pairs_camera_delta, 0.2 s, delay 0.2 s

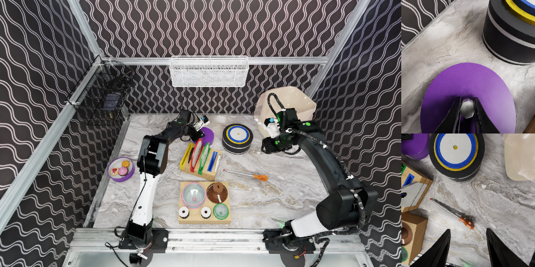R 305 67 807, -15 33 93, 96 -17 21, 52. L 9 4 1062, 62 17 77, 50 67 -55, 19. Camera 870, -1 -63 -77

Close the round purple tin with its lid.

R: position x=+0 y=+0 z=+0 rotation rx=+0.0 ry=+0.0 rz=+0.0 grip=+1 | L: position x=-10 y=-35 z=-40 rotation rx=-0.9 ry=-0.2 rz=+0.1 grip=-12
